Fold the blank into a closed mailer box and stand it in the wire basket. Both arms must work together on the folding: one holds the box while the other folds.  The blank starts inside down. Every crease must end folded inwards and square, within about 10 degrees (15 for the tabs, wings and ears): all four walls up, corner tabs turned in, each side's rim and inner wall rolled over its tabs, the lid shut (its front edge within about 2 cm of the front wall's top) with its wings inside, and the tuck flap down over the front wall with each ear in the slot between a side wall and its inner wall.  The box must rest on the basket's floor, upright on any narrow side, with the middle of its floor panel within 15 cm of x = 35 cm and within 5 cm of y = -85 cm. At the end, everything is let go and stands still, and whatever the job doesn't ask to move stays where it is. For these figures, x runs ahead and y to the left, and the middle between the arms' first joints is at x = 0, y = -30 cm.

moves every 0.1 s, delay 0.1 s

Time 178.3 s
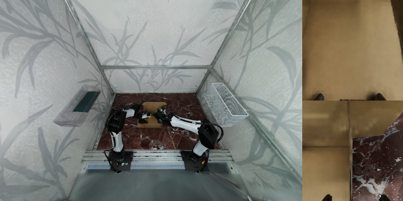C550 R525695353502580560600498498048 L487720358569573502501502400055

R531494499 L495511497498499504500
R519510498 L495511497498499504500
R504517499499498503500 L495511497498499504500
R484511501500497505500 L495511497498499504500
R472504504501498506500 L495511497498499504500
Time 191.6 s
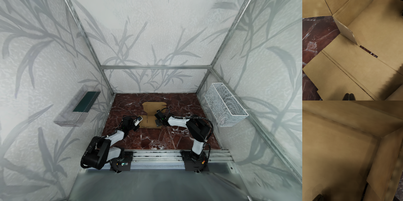C550 R520720355489589545594495532066 L468708347549559565569519430000

R503510496497500497500 L489512470490472491500
R503510496497500497500 L488514469490471492500
R503510496497500497500 L487514470490469492500
R503510496497500497500 L485516469489468493500
R503510496497500497500 L494515480491474496500
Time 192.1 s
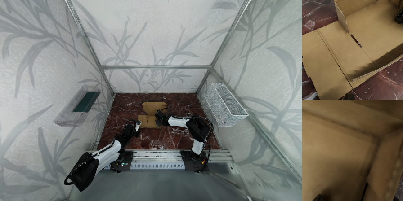C550 R520720355489589545594495532066 L470710332540558571586503448000

R503510496497500497500 L505514490493479500500
R503510496497500497500 L514512499496484502500
R503510496497500497500 L524502506500487501500
R503510496497500497500 L532487518505489497500
R503510496497500497500 L534481524508490494500
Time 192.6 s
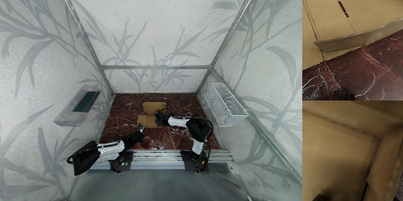C550 R520720355489589545594495532066 L478717326529568568591503458000

R503510496497500497500 L530485524507492495500
R503510496497500497500 L524489520506494497500
R503510496497500497500 L520491517505495498500
R503510496497500497500 L514491514504496498500
R503511496497500497500 L508492515504496499500
